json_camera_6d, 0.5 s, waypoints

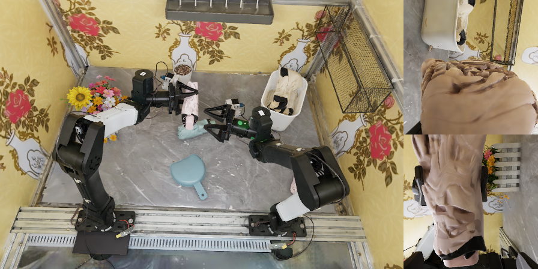R 21 -51 863, -95 -25 17, 0 57 82, 88. L -32 -129 891, 97 -4 23, 18 -53 -83, 67. Camera 927, 3 -52 -85
{"right": {"position": [0.021, -0.051, 0.863], "rotation": [0.300, -0.785, 0.542, -0.005, 0.567, 0.824], "gripper": 0.088}, "left": {"position": [-0.032, -0.129, 0.891], "rotation": [-0.156, -0.848, 0.506, 0.176, -0.528, -0.831], "gripper": 0.067}}

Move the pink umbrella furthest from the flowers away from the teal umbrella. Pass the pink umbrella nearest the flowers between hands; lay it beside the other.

{"right": {"position": [-0.036, -0.073, 0.866], "rotation": [0.290, -0.798, 0.528, -0.011, 0.549, 0.835], "gripper": 0.085}, "left": {"position": [-0.032, -0.129, 0.891], "rotation": [-0.156, -0.848, 0.506, 0.176, -0.528, -0.831], "gripper": 0.026}}
